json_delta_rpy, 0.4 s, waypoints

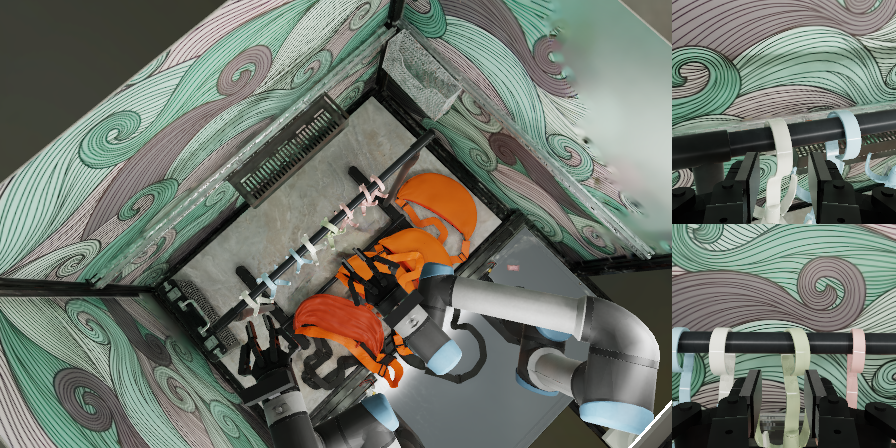R 505 23 676, 100 -2 0, -2 -100 1, 25. L 539 264 707, 87 -32 -39, -32 -95 8, 28. Camera 470 107 1645, 12 -11 -99, -69 -72 0

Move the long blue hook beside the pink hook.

{"right": {"position": {"x": 20.3, "y": 81.5, "z": -0.7}, "rotation": {"roll": 0.3, "pitch": 0.1, "yaw": -0.2}}, "left": {"position": {"x": -16.1, "y": 21.8, "z": -28.5}, "rotation": {"roll": -3.3, "pitch": -22.1, "yaw": -18.1}}}
